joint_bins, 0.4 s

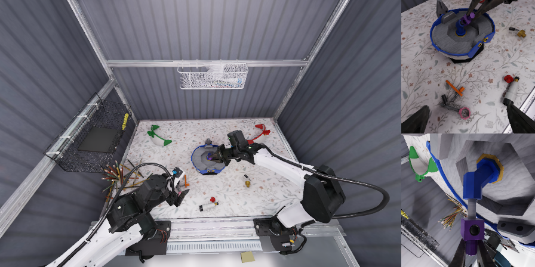R joints 31 93 64 -22 -34 89, 301 -5 150, 16 76 -63, -64 -40 -65, 14. L joints -47 32 38 -46 -2 -2, 154 150 179, 55 -53 -64, -69 -72 0, 89. Camera -59 56 792, 64 -1 -77, -2 -100 -1

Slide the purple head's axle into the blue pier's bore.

126 133 130 128 127 126 0 128 128 128 128 128 128 255
